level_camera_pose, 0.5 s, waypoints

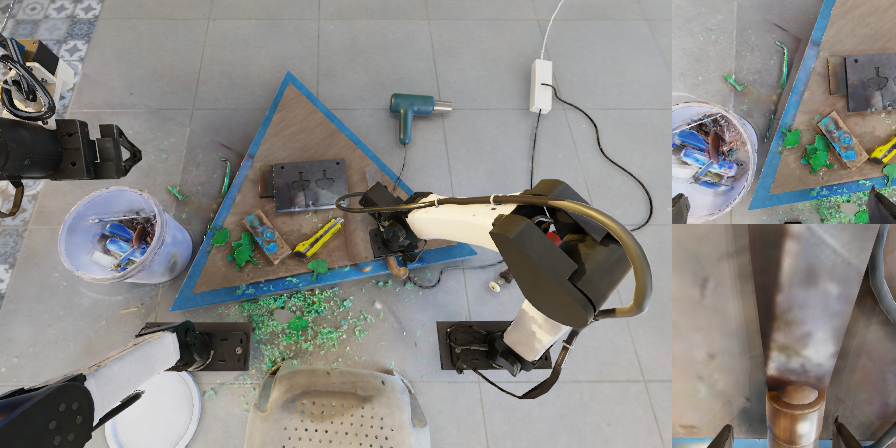R 132 735 177, -1 100 0, 98 1 18, 48. L -327 363 220, 1 88 47, 100 -2 2, 92. Camera 755, 0 95 31, 100 0 0
R533684294499600500598501518048 L418591305501588547600498502092

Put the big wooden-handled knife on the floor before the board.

R534684295500600500599500517048
